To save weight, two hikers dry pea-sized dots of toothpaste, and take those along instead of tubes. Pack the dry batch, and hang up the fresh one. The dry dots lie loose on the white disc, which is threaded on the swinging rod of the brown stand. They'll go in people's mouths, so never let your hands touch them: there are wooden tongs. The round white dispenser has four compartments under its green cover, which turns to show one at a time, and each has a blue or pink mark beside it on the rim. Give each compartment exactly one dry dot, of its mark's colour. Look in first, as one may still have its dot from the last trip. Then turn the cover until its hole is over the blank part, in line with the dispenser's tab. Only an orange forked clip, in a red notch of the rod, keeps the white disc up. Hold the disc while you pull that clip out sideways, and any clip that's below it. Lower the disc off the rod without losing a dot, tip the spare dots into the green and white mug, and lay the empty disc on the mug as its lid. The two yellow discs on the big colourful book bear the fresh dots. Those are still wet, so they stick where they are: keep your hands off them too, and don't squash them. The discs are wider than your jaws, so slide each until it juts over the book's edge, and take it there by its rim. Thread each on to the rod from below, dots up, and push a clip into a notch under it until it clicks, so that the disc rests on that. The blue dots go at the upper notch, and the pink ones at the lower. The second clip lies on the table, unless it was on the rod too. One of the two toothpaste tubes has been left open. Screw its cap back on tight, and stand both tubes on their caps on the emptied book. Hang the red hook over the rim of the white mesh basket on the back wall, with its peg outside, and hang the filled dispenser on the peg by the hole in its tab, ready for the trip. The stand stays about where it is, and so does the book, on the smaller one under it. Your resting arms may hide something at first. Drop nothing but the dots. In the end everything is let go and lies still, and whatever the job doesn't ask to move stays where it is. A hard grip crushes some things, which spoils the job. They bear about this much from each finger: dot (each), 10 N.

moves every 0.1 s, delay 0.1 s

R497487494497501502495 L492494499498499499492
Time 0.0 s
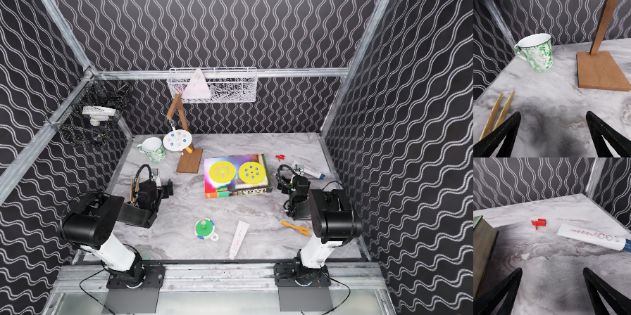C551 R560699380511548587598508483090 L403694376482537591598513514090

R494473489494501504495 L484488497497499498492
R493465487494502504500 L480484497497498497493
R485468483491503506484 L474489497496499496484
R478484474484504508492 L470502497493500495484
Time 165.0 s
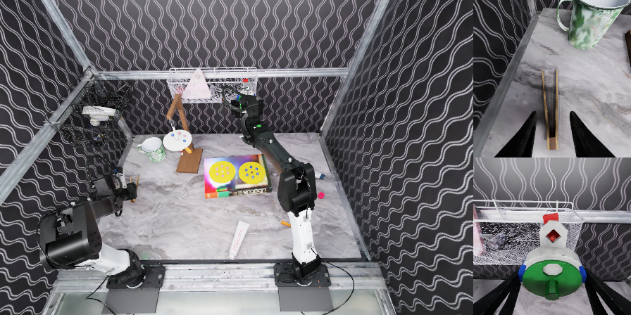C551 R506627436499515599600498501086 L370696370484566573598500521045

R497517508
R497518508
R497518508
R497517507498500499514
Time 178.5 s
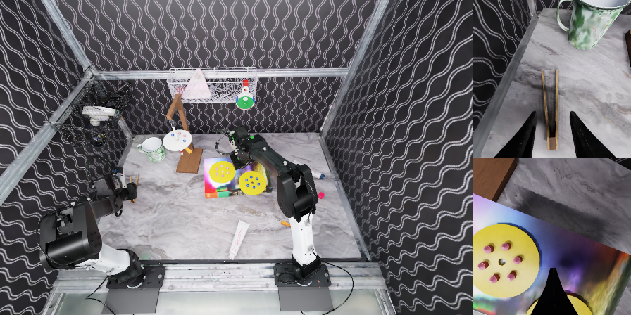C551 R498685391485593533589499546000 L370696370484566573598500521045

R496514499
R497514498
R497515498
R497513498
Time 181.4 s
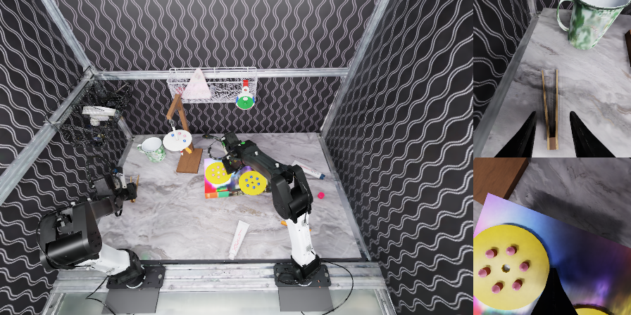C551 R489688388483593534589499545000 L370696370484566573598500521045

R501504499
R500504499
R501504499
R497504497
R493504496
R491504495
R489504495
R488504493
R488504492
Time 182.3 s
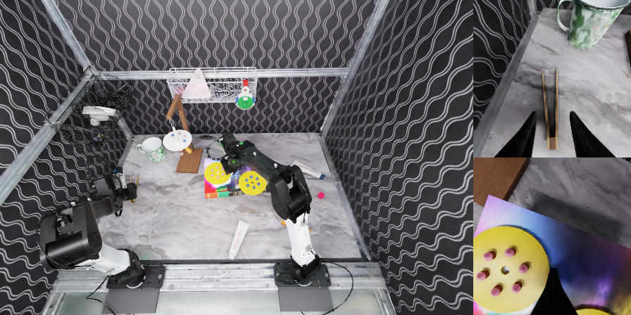C551 R488688388485592535590497544000 L370696370484566573598500521045

R488504492
R490504492497499501500
R492504492497499501500
R494504492497499501500
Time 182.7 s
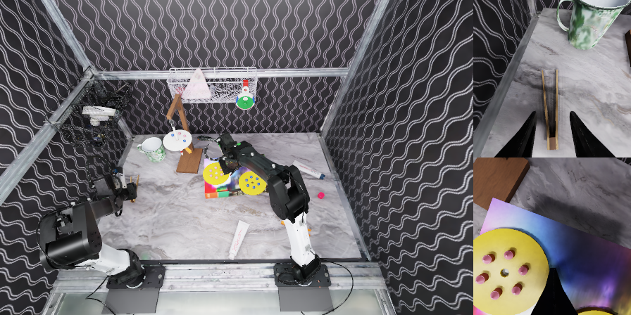C551 R486688388486592536590496544000 L370696370484566573598500521045

R494504492497498501500
R494504491497498501500
R494504492497498501500
R495504492497498501500
R495504492497498501500
R495504492497498501500
R496504492497498501500
R496504492497498501500
R496504492497498501500
R496504493497498501500
R496504493497498501500
R497504493497498501500
R497504493497498501500
R497504493497498501500
R497504493497498501500
R497504493497498501500
R497504493497499501500
R497504493497499501500
R494504491497499501500
R490504490497498501500
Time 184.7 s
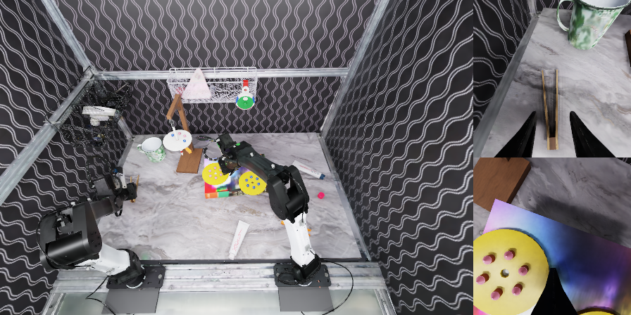C551 R486688388485592537590497543000 L370696370484566573598500521045

R487504489497498500500
R486504489497498500500
R489502491497499500500
R493501493497500500500
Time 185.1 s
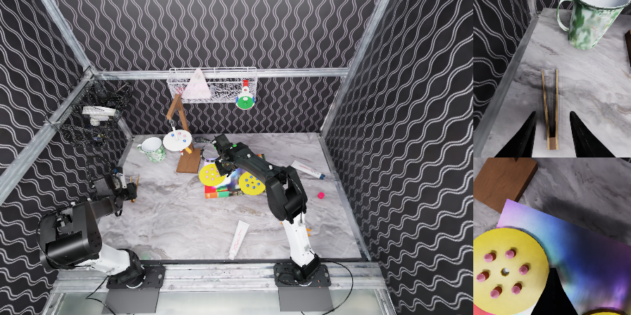C551 R482688386485592536589497545000 L370696370484566573598500521045

R498501495497500500500
R500501496
R502501496 L504486501501500496492
R502501496 L509473503502501491492
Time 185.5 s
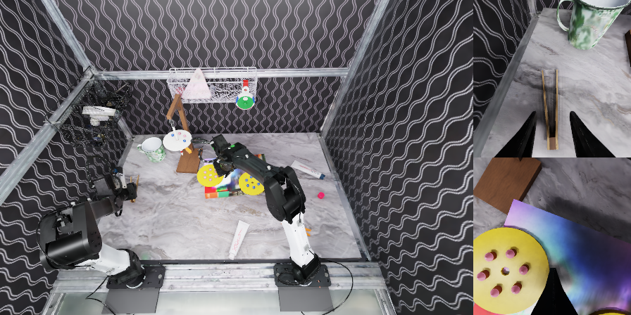C551 R480688386484592536589498545000 L370696369484566573598500521043

R507494498 L516468505503502484494
R513487500 L521467508505503479500
R513472501 L526477505503503474500
R514457503 L530484503502504471500
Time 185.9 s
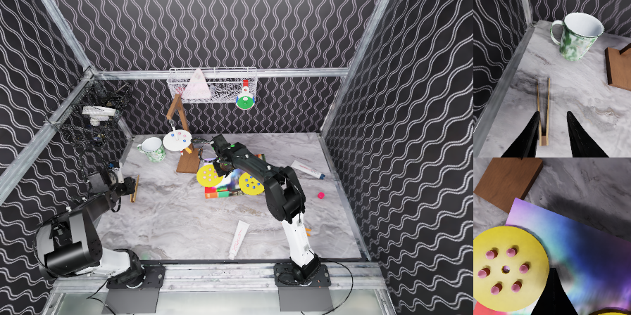C551 R480688384484593533589500546000 L373687372493564577597487519037

R514457508 L523487502501503478500
R512449510507501501514 L523482503503503478500
R512447509508501501506 L524478505503503476500
R504445507514499504517 L527473506504504473500
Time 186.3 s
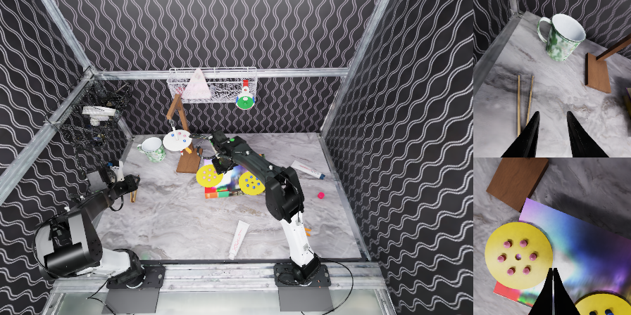C551 R479682383483594528588502547006 L379686373509563577592466517037

R494442506520497509511 L528469508505504472500
R487444502525494512509 L529469507505504471500
R481436503529493515500 L530469506504505471500
R478429509533493519515 L530467507504505471500
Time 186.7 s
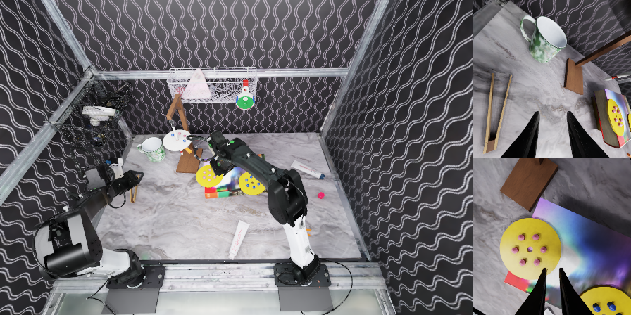C551 R475678377476591533585503553019 L386680374528555578579440514037

R477426513535494521515 L529463509505506471500
R478427513535495521508 L529462510505506471500
R477426513535495521500 L530461510505507471500
R477425513535495522500 L529461509505508471500
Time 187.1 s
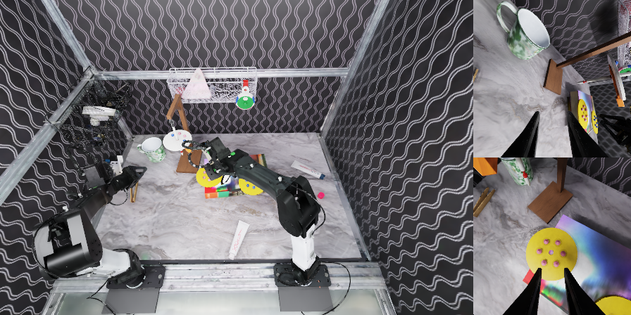C551 R467672374460579545578504562034 L393673377543543579560421511037

R487430516529498518500 L521470507504506479500
R488428515529498519500 L520470508503507479500
R487430518529499519500 L521468509502507478500
R485433516529498519500 L523464510502508475500
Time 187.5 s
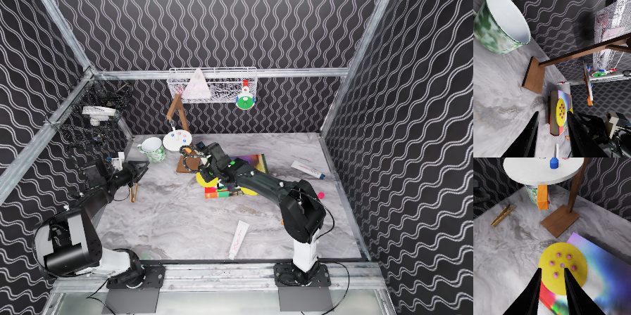C551 R460668373448567553573503568034 L399667379554531578541409507037

R483438524524500516500 L522460511503509475500
R485442531520502513500 L520460511503508477500
R488450536517504511500 L517464510502508480500
R494456531514505509500 L515468509502507484500
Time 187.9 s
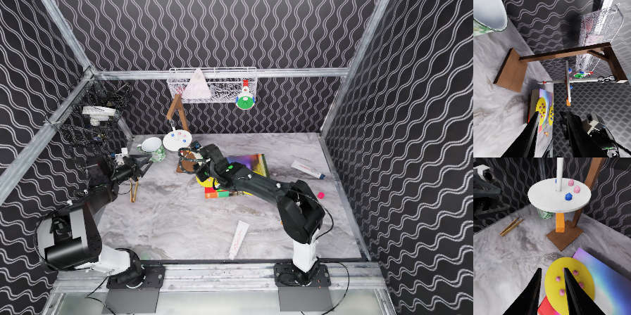C551 R453664375441557557570502571034 L403660382563518576522403505037

R502458523513505507500 L513472509502506487500
R507454519513505507500 L512477508502505490500
R507451519513505508500 L511481507502505492500
R507451519513505508500 L509483506502504493500
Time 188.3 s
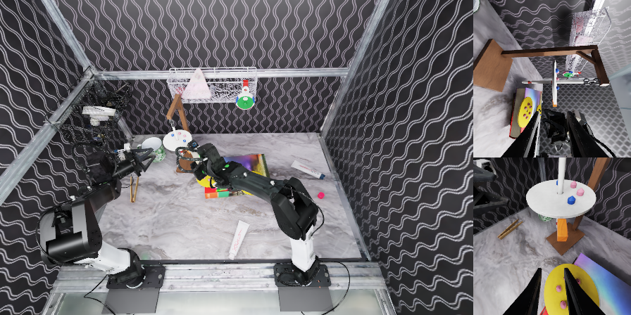C551 R451665377440557557570502572034 L407655384567510573509401505037

R507452519513505507500 L508485506502504494500
R508456516511505507500 L508485506502504494500
R508465511509504505500 L508486506502504495500
R509475508506504503500 L506488504502503496500
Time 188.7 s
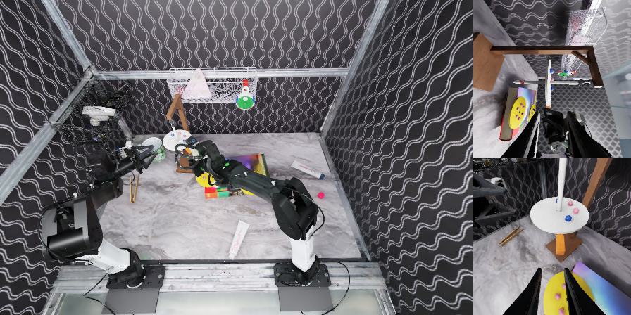C551 R450659379438550560570500571034 L409652386570505572503400505037

R508484506503503502500 L505491502502502498500
R504494503 L504493501502502499500
L503495502
R500504499 L503495502
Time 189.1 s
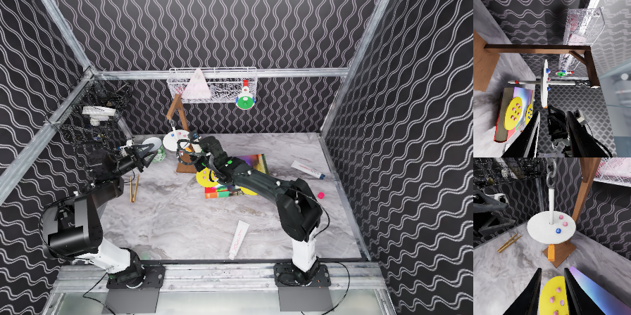C551 R452653382438545565572499569034 L409651386570503571500400505037

R500504499 L503495502
R500504498 L503496501
R500504499 L502498501
R500504499
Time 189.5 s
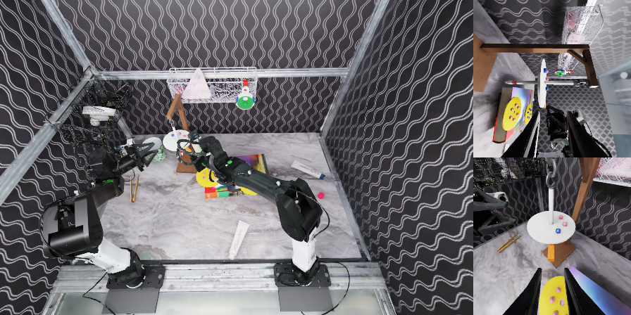C551 R452653382438545565572499569034 L410650387571503570500400503037

R500504499
R500504499
R500504499
R500503499
